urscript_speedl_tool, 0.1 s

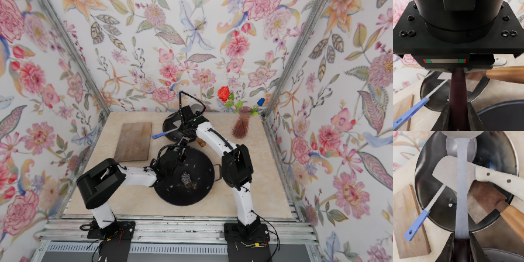R -49 720 586, -21 83 52, 87 40 -29, 20. L -76 723 507, 24 17 96, 87 39 -29, 21. Camera 875, 1 77 64, 100 -1 0

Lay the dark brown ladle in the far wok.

speedl(in_tool([0.004, -0.001, -0.002, 0.03, 0.00, -0.01]), a=5) # right
rq_move(133) # right
speedl(in_tool([0.006, 0.001, -0.003, 0.00, 0.00, 0.00]), a=5) # left
rq_move(254) # left
